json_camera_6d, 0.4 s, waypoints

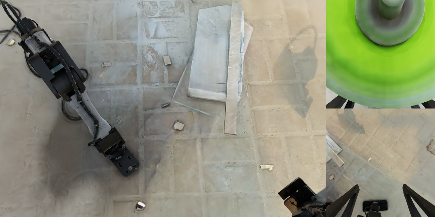R 355 229 712, 39 2 92, 63 73 -28, 93. L -453 -190 1169, -19 13 97, 77 -59 23, 89. Camera 1064, 0 -35 -94
{"right": {"position": [0.355, 0.229, 0.712], "rotation": [0.674, -0.688, -0.268, 0.628, 0.726, -0.283], "gripper": 0.093}, "left": {"position": [-0.453, -0.190, 1.169], "rotation": [-0.606, -0.795, -0.013, 0.772, -0.592, 0.232], "gripper": 0.089}}

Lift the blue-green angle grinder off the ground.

{"right": {"position": [0.355, 0.229, 0.712], "rotation": [0.674, -0.688, -0.269, 0.628, 0.725, -0.282], "gripper": 0.092}, "left": {"position": [-0.452, -0.189, 1.170], "rotation": [-0.604, -0.797, -0.007, 0.774, -0.589, 0.232], "gripper": 0.086}}
